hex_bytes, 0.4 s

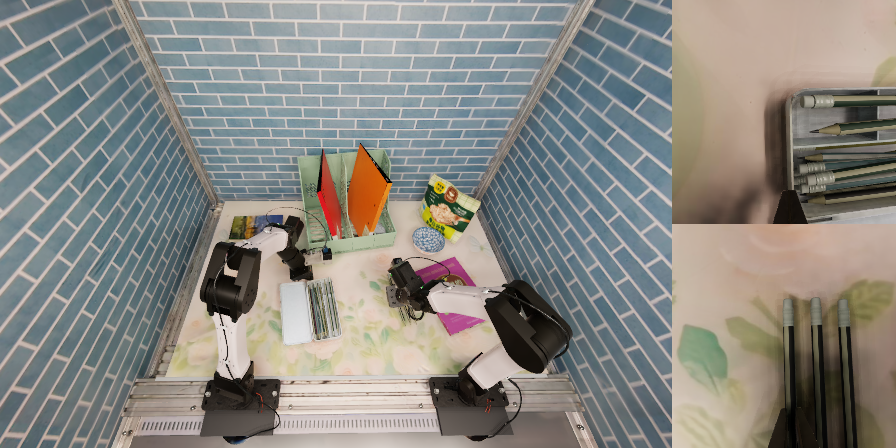R 212 869 416, -8 87 48, 98 0 17, 5. L -78 846 461, 40 91 -8, 18 -16 -97, 0. Camera 885, 1 77 64, 100 -1 0

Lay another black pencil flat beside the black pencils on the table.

7FB8057FB800800800FFF8008008008078027FEFFF
